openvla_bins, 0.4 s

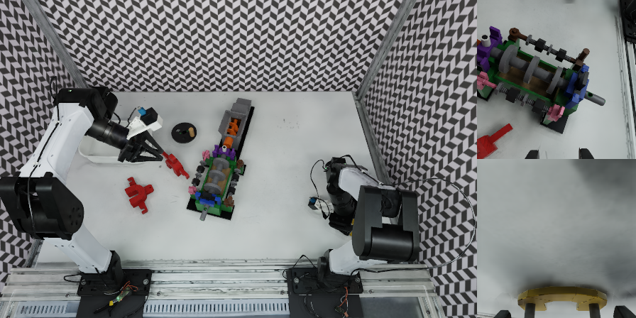R 353 203 886, 43 66 62, 47 -75 47, 63. L -218 -14 754, 78 40 49, 10 68 -72, 24. Camera 880, 1 -52 -85

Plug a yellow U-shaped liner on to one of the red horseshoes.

128 128 128 128 128 128 57 128 128 128 129 127 128 61
